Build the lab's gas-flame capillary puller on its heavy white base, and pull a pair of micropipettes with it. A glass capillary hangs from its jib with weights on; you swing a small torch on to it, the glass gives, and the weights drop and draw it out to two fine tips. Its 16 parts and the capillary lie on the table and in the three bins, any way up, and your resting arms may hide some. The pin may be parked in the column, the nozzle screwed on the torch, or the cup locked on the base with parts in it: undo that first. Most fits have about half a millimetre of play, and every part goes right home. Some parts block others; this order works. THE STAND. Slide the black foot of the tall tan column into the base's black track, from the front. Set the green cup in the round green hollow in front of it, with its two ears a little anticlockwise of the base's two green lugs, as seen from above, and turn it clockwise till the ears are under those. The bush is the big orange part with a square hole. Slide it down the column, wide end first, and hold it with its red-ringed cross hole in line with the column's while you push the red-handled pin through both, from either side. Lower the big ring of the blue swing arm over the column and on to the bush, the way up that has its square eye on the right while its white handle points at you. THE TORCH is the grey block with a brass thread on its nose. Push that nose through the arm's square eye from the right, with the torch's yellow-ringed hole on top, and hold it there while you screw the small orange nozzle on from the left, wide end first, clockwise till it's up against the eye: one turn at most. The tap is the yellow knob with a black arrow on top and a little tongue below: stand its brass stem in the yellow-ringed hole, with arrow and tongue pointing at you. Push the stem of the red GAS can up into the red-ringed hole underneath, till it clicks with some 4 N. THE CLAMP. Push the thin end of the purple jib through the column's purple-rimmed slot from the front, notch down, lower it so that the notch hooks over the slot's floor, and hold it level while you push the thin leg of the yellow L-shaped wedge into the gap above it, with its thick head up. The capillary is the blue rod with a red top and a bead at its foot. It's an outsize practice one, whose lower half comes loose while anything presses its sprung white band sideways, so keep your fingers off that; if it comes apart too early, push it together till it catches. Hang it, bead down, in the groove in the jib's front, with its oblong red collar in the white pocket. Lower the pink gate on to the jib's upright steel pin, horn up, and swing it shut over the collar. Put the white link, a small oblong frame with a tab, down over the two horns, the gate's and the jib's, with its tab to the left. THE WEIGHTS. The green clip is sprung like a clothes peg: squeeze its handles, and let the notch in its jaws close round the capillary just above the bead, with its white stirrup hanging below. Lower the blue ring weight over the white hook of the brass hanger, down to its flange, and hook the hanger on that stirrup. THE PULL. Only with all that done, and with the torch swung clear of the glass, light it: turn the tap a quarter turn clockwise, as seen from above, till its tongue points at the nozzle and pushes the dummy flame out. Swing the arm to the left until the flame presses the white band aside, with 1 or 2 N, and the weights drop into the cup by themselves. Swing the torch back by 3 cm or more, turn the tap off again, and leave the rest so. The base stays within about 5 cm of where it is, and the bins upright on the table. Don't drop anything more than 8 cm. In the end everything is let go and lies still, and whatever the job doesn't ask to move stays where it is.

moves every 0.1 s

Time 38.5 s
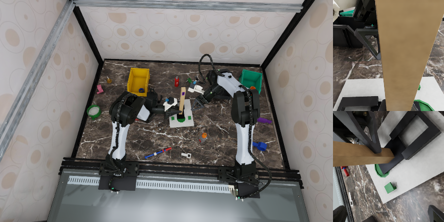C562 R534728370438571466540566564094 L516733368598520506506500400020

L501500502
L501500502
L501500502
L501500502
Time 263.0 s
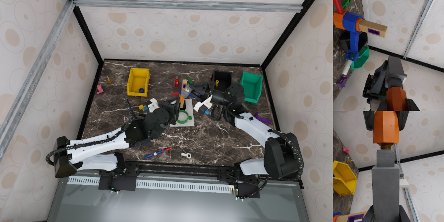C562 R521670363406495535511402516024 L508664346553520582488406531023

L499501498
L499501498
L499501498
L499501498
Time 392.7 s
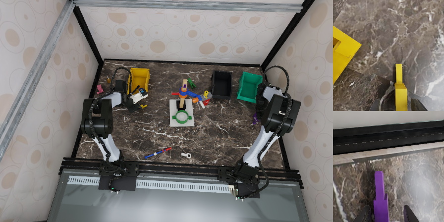C562 R636743356539588474479481404038 L456741380544586528551502414036

R504503502 L506510498
R503502503 L506510498498501501500
R503501503 L504507498
R503501503 L503504498
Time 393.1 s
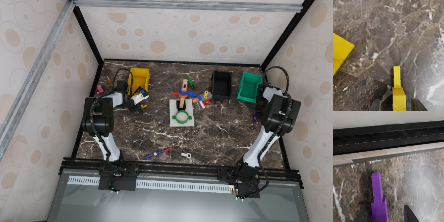C562 R636743356539589474479482404038 L456743379544586526550501413036

R503501503 L502502499
R503501503 L502501499
R502500502 L502501499
L502501499
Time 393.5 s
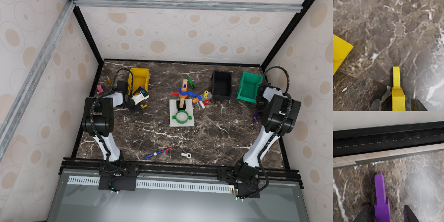C562 R637743357539589476479483404038 L457743379544586526550501413036

hold
hold
hold
hold
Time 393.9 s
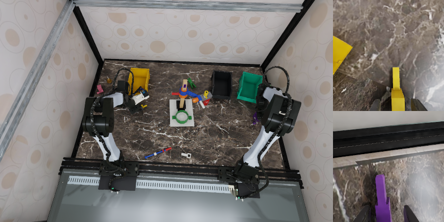C562 R637743357540589476479483404038 L457743379543586526550501413036

R500500500499500500462 L500501499500500500464
R500500500499500500462 L500501499500500500464
R500500500499500501485 L500500499500500500485
R499500501500500501488 L500501498499500500490
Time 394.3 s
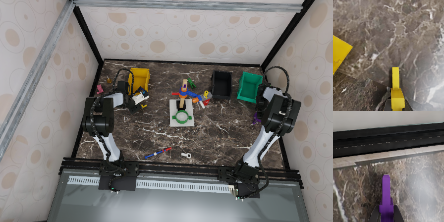C562 R637743357540588475479482404014 L457744379543586527550502413011

R499500501500500501487 L500500499499500500490
R499500501500500501487 L500500499499500500490
hold
hold
hold
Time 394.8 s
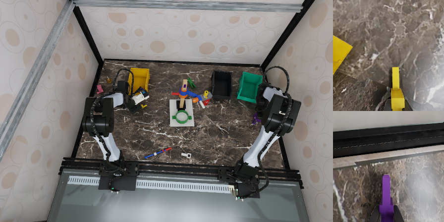C562 R637743357540588475479482404014 L457744379543586527550502413011

hold
hold
R498478498499499501490 L499479496497497500490
R496456495497498502490 L498458493495494501490
R490448498501490501490 L503455493497490501490
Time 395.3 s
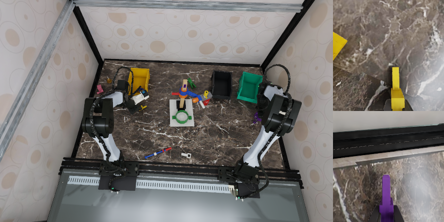C562 R637739357539588473480480404014 L457740377542588522553497415012

R483447500506484501490 L509457497503487500490
R475454495509478501490 L513470495504484500490
R469465494509475501490 L513480494503482500490
R469475494508475502490 L517487487502478500490
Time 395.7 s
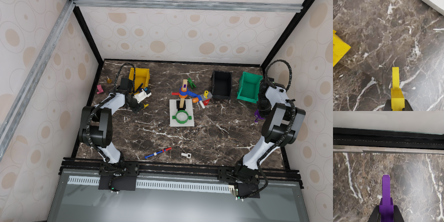C562 R630726354542590486499485401014 L462732373537589527563497422012

R472479497508477502490 L521487485504475500490
R479483501508482501490 L519487488505477500490
R479483501508482501490 L519486489506476500490
R478483500508481501490 L519487489506474500490
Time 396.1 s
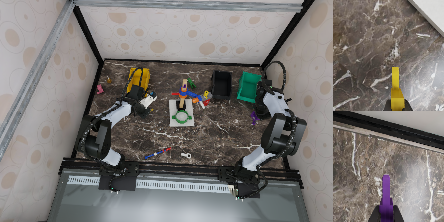C562 R623722351541591496518488402014 L470731364530590531575498434012

R479484499508483501490 L516489489506476499490
R478481500509482501490 L519488488506475498490
R477481500510481501490 L520487489506473498490
R479484500509483501490 L517487491507475498490
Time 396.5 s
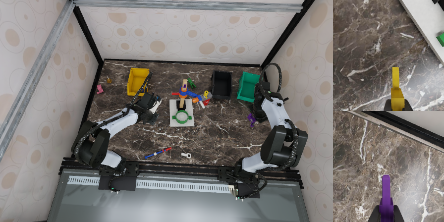C562 R617718348539592507534492406014 L479730355523591535585499448012

R479484500509483501490 L521490489507477497490
R480484501509484501490 L521493489507477497490
R478485500509483502490 L525495487507477497490
R478484500509483502490 L528498485506479497490
